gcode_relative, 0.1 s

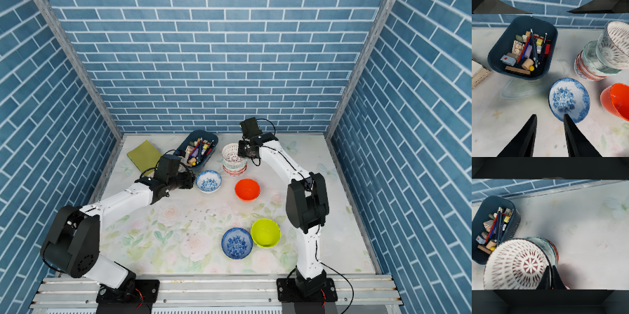R 496 -114 159, 56 13 -82, -1 -99 -16, 6. L 393 126 128, 66 -29 -69, -22 -96 19, 40. Camera -127 -58 883, 64 -1 -77, -1 -100 0

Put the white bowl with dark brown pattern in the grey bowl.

T1 G91 G1 X-0.1 Y0.0 Z-3.9 A0.0 B-0.1 C0.0 S0.0
T2 G91 G1 X-0.6 Y-0.7 Z0.0 A0.0 B0.0 C0.0 S39.7
